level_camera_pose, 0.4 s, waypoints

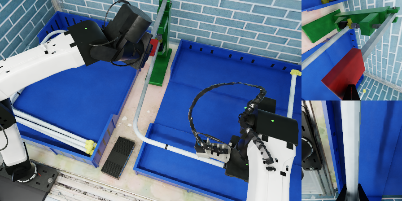R 211 625 168, 0 100 -2, 33 2 94, 13. L -13 504 499, 41 64 65, 38 -77 51, 0. Camera 800, -1 85 52, 100 1 0
R553656292500600498533502594013 L497626375541564565538423551000

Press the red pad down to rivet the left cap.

R553656292500600498533502594000 L495635374535572561543430558000
